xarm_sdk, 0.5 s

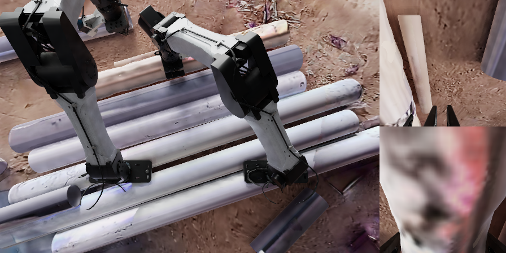R 398 95 65, 21 8 -98, -94 -26 -22, 94. L 478 249 141, 8 -5 -100, 96 28 7, 13. Camera 44 19 707, 17 1 -99, 0 -100 -1
right.set_servo_cartesian([397.9, 95.0, 65.4, -167.2, 1.0, -74.1])
right.set_gripper_position(844)
left.set_servo_cartesian([478.2, 249.3, 140.8, 176.1, 4.1, 106.1])
left.set_gripper_position(120)

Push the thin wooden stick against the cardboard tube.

right.set_servo_cartesian([392.3, 53.3, 125.2, -169.7, -0.6, -76.4])
right.set_gripper_position(850)
left.set_servo_cartesian([494.0, 223.5, 81.5, 175.6, 4.0, 106.8])
left.set_gripper_position(70)
